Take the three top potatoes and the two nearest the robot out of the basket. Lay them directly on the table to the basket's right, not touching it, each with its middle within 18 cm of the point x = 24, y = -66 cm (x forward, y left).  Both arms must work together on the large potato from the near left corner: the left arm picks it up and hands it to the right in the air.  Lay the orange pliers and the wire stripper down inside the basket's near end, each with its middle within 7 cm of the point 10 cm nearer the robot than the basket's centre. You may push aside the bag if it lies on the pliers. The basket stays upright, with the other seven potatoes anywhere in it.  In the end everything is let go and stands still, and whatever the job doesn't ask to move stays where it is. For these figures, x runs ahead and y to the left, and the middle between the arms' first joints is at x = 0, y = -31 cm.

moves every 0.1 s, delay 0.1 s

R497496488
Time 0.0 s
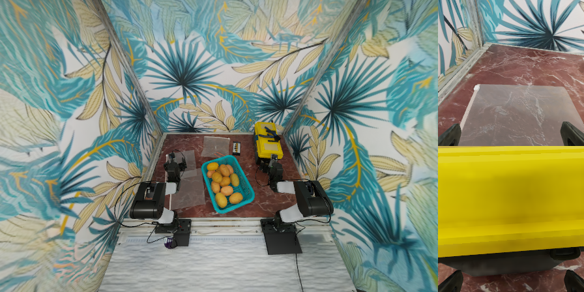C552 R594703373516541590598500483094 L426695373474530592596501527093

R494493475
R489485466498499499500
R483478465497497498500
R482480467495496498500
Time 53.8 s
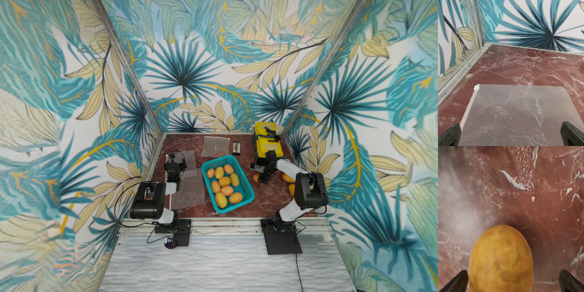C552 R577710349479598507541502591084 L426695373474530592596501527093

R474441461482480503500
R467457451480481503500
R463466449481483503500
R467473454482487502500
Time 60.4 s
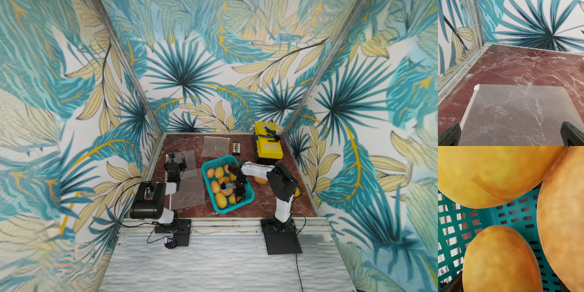C552 R531717313484586452494548588084 L426695373474530592596501527093

R501501496498498499460
R501501496498498499460
R499500500499499500460
R500500504500500500460
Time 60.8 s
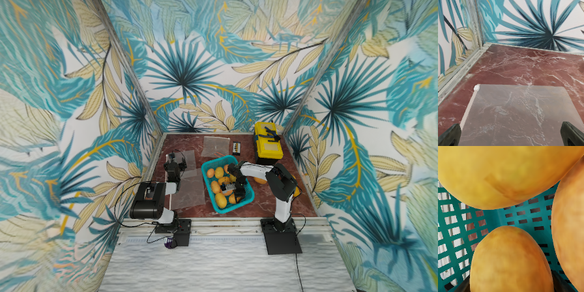C552 R531717311486585450493550586063 L426695373474530592596501527093

R500500504501500500460
R500500504501501500460
R500500504
R500500504
R500500504
R500500503
R500500503
R500500503
R500500503
R500500503
R500500503
R500500503
R500500503
R500500502
R499500502
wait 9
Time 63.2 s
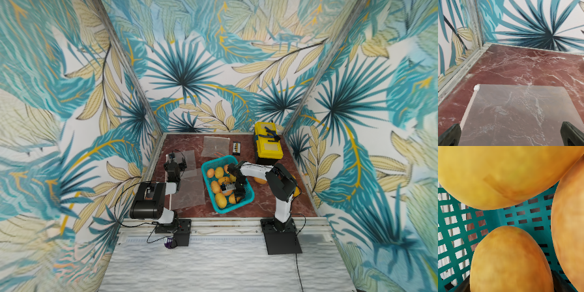C552 R531717311486585449494550586063 L426695373474530592596501527093

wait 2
R501487505
R502473508
R503460510501503500490
R507451506501506499490
R509451502501507498490
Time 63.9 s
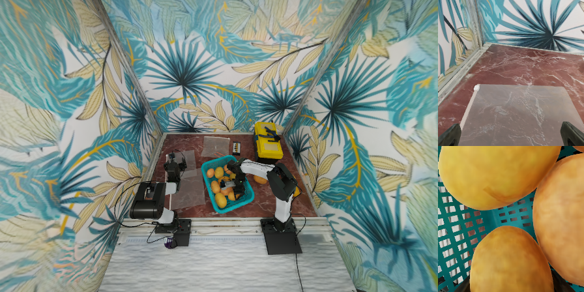C552 R530712316485587453495547588063 L426695373474530592596501527093

R511446502503512497490
R513443499503517495490
R515453494501515494490
R520454493501518494490 L511498493496499499500
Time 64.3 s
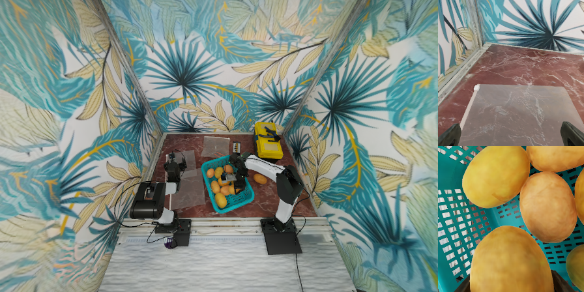C552 R530699321480591463507539592063 L426695373474530592596501527093

R524455493502520493490 L522496485492498499500
R529459492503521493490 L532493478488497498500
R531463491504520494490 L531494475486494498500
R532470488504519494490 L526500472482491498500
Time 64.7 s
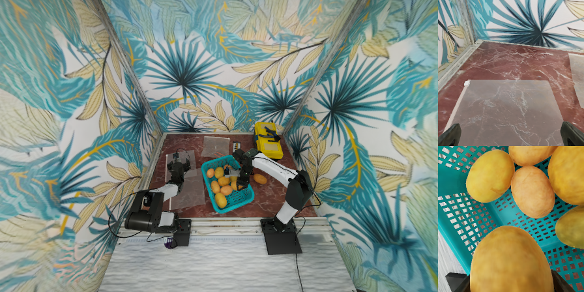C552 R535689323477594473525532591063 L438690369478535591597500524093

R537479486503518494490 L524507468479490499500
R541486483502518494490 L522508465478489500500
R543489483502518494490 L521507464479489500500
R542492485503517494490 L519505463479488501500
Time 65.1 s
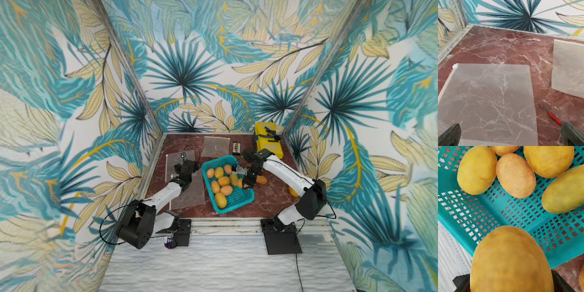C552 R543684322477596482541526587063 L450689363478549585597500525093

R541495486504516495490 L518504463480488502500
R541499487504516495490 L518504462480489502500
R539502490504516495490 L518506461479489503500
R537505492505516495490 L517506460480489504500
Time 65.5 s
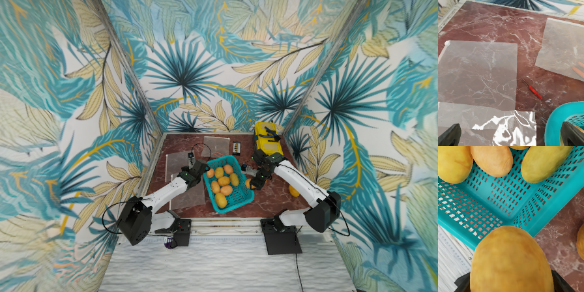C552 R556683320479598492559519579063 L464687353477565573596501529093

R534507494505516496490 L516504461481489504500
R533510496506515496490 L515504460481489505500
R532511499507515496490 L515503460481490505500
R532513500508515496490 L517503460481491504500
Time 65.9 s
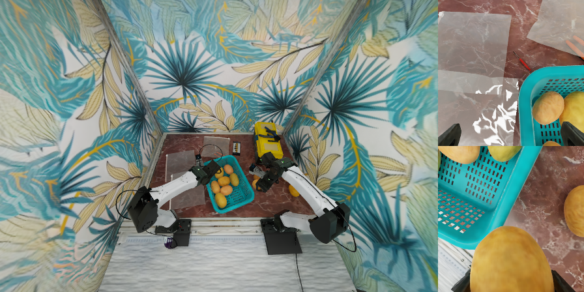C552 R566687320483599500572512569063 L476687345475576560594505533093

R529514501508515496490 L517504459481492503500
R526515502509515496490 L517505459480492504500
R524515503509515497490 L518505459480492504500
R522522503508512497490 L519506459480492504500
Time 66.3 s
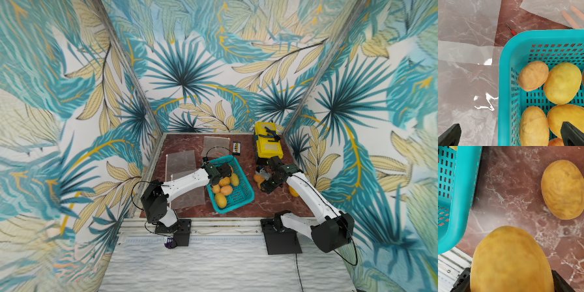C552 R575693320488599509582505557063 L487687336475585547593508536093

R520528503507509498490 L518506457480493504500
R518533504506506498490 L517505457480493505500
R512536505505503499490 L517505458481494505500
R506538506506500500490 L517506458481494506500
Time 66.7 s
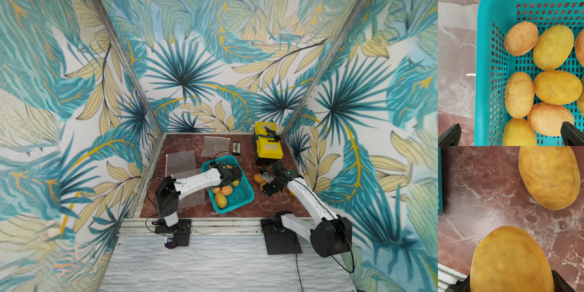C552 R580702320491599511587502549063 L498688327476591533592510538093

R501537506506498500490 L514506460481494506500
R500528506505498500490 L505504468485495507500
R500516507505499500490 L501502472486495507500
R500508508505499500490 L499501474488496507500
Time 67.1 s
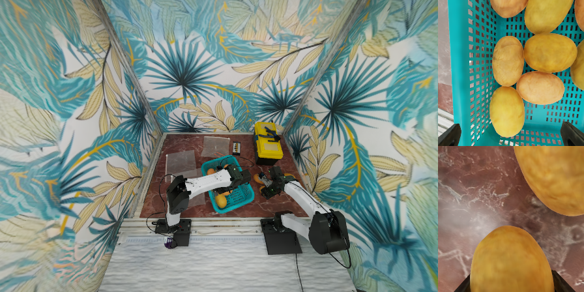C552 R581714320491599513588501548063 L507690318477596518591514539093

R500506504504499500490 L500501476489497507500
R501506500 L498502477490498508500
R501506497 L495502480491498508500
R501505497 L494501483492498508500
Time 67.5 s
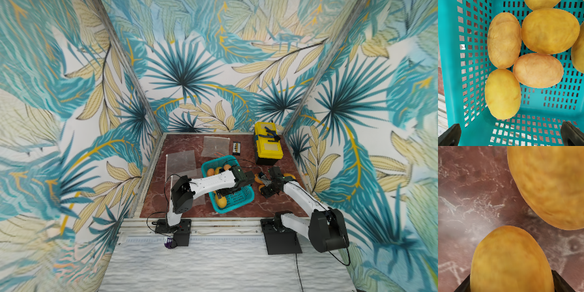C552 R581715322491598516588500548063 L512691313479597511591515539093

R501505496 L492501485493498508500
R501505496 L493500485493498508500
R501505496 L492501485493499509500
R501505495 L492501486494499509500
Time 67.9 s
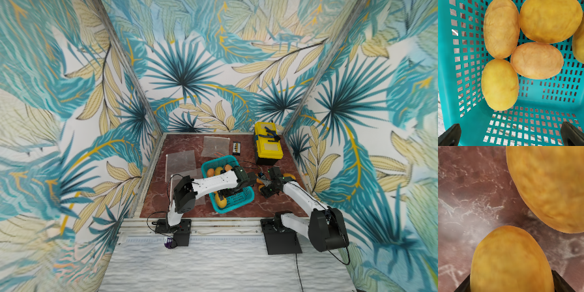C552 R581716323491598516588500548063 L514691311479598507590516540093

R501504495 L489501488495499509500
R501503495 L487500490495499509500
R501502495 L485499492496499509500
R501502495 L485499492497499509500
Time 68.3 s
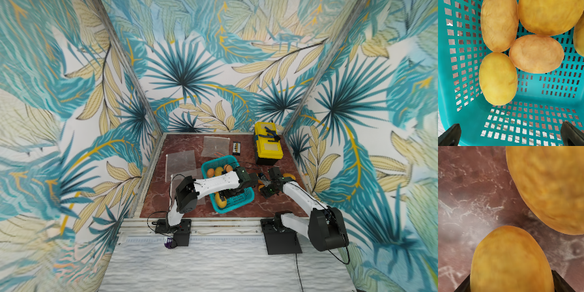C552 R581717323491598516588500548063 L516692310479598505590517540093

R501501496 L485499493497499509500
R501499498 L485500493497499509500
L487499494497500508500
L489499495498500506500
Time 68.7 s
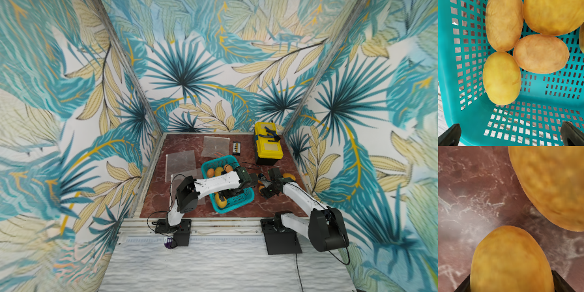C552 R581718322491598516587500549063 L514692309476597504589520540093

L492498496499500504500
L495498498
L496499499
L497499499
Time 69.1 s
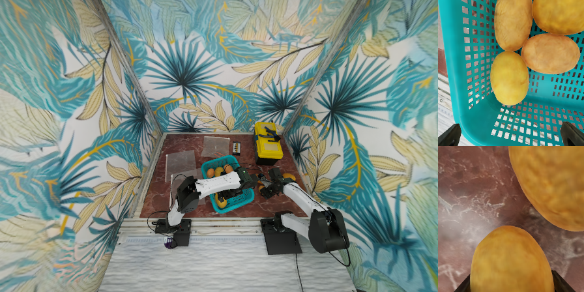C552 R581717322491598517587499549063 L513692308473596503588524540093

L497499500
L497499500
L497499500
L497499500
L498499500
L497499500
L497499500
L498499499
L498499500
L498499500
L498499500
L498499500
L498499500
R500500500500500500524 L495514501498501501489
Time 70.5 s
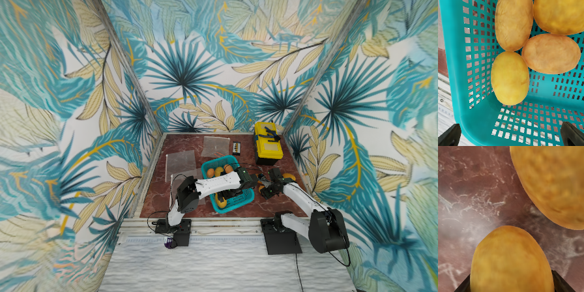C552 R581717321491598516587500549063 L513692308473596503588524540093

R500500500500500500524 L492529502497501500489
R500500500500500500521 L493532503497501499494
R500492499 L504536506499501494500
R501484499 L513538509501500488500
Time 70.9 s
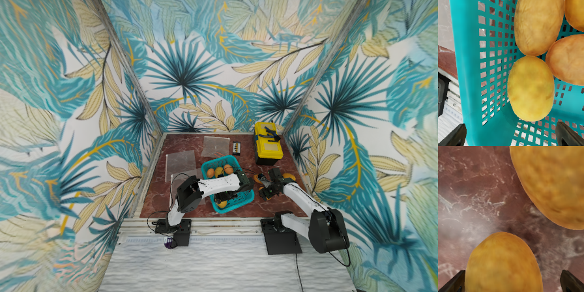C552 R581717321491598516587500549086 L505699306462593498586535538083

R501482499 L516535508502500488500
R501473500 L518545509503499487500
R500500500500500500500 L500500500500500500500
R500500500 L500500500
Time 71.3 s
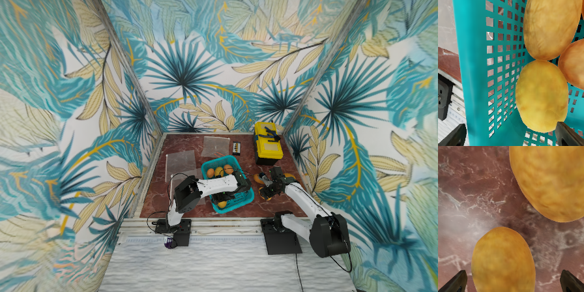C552 R581712322491598518587499549086 L501700305460592497585538536083

R500505499 L507498502
L506504503
L508506504501499497500
L510507504501499496500
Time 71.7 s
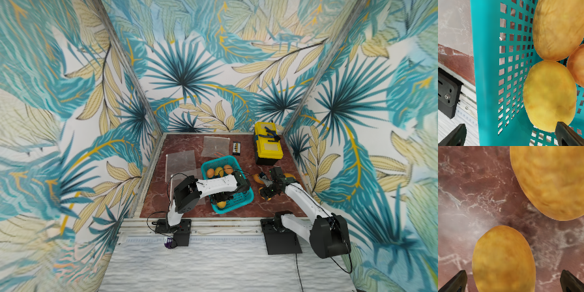C552 R581713321491598517587499549086 L499699305457590496584541535083

L510507504502499496500
L511507504502499495500
L511507504502499496500
R500499502 L510507504501500496500
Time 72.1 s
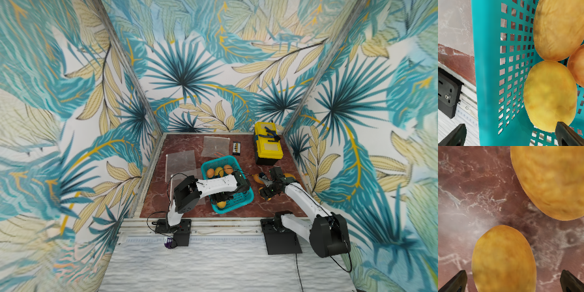C552 R581713321491598516587500549086 L500699305458591497584541536083

R500498502 L508505503501500496500
R500498502 L506502502501500497500
R500498502 L503500501
R500498502 L502500501
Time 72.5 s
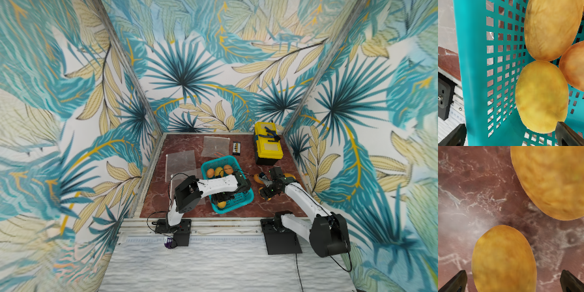C552 R581713321491598516587500549086 L501700305460591497585539536083

R500499502 L502500501
L502500500
L502500500
L502500501
R500487499 L510496506502500494500
R501474498 L519491511504500489500
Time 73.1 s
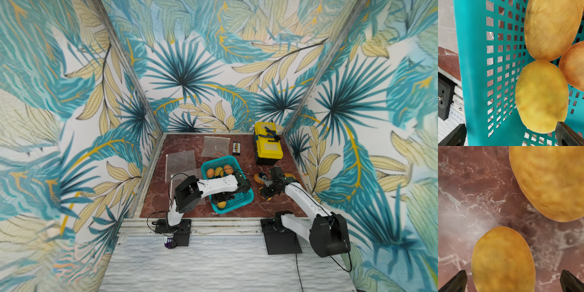C552 R581712321491598517587499549086 L502700305460592497585538536083

R502462495 L522495513505500487500
R503457489 L520499512504500488500
R503461483496500500500 L512502510503500491500
R503477482494500499500 L506512506502500495500
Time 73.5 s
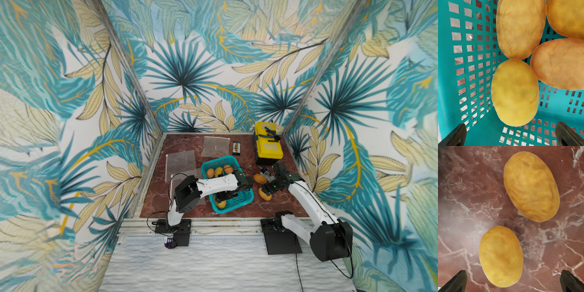C552 R581700324491597522587497548086 L509701309471596501589527538083

R502493482494499499500 L500522503
R501503483494499499500 L496520500
R501503487495499500500 L496520500
R501503490497500500500 L497520501
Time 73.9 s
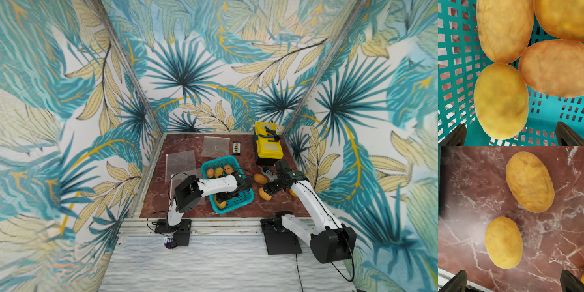C552 R582695322491598520587498549086 L510706310475597503589522539083

R500502492 L495520500
R500502493 L494520500
R500503495 L494518500499501503500
R500503496 L495520500
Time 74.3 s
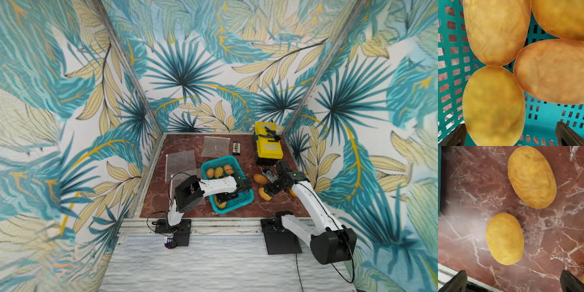C552 R582695321491598519587498549086 L510710310476597503590521539083

R499503497 L497518501
R499502499 L499519502
L501520503
L501523503
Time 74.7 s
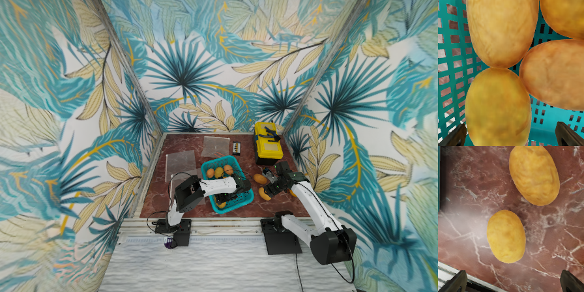C552 R582696320492598518587499549086 L509711309474596503589523538083

L503522503
L505518504
L506514505
L506512505
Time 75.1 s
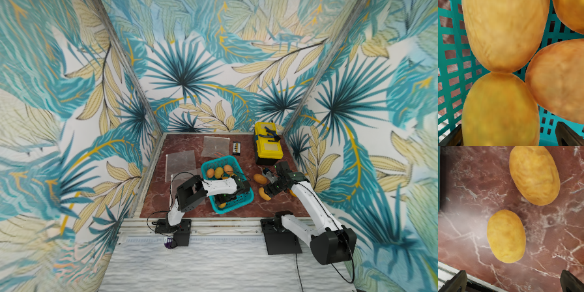C552 R582696320492598517587499549086 L508715309471596502589526537083

L506510505
L506509505
L506509505
L506508504
